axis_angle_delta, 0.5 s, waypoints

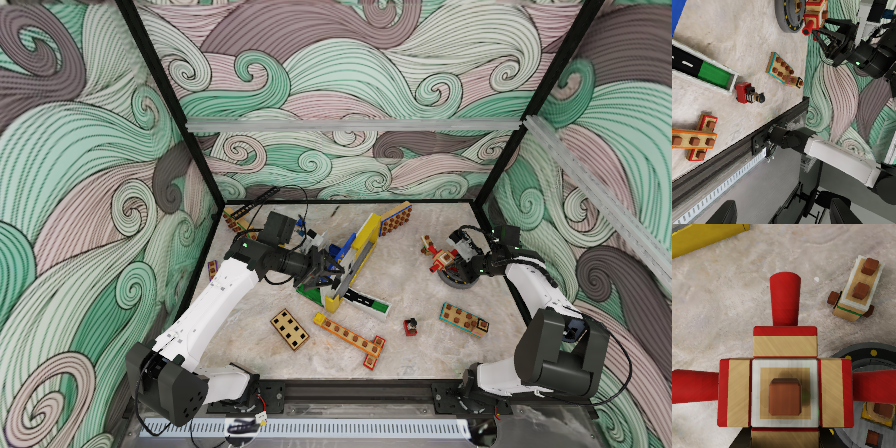R 338 -308 133, 46 40 -79, 61 -79 -5, 30. L 224 64 274, 1 -85 -53, 6 -53 85, 52. Camera -116 52 876, 65 1 -76, 0 -100 -1

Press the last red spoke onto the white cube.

right position: 3.4 -5.9 -2.2; rotation: -0.29 0.21 -0.93 15.5; gripper: 0.0
left position: 0.1 0.0 0.2; rotation: -0.91 -0.27 0.32 0.7; gripper: 5.3
